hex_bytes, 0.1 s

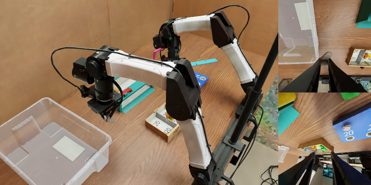R 173 674 888, 6 84 -53, 95 11 28, 40. L -115 588 536, -5 100 2, 64 1 77, 19. Camera 779, 0 66 75, 100 0 0

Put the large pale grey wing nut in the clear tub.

7B67DE8317B78127868E086674E8068018177E1FFF
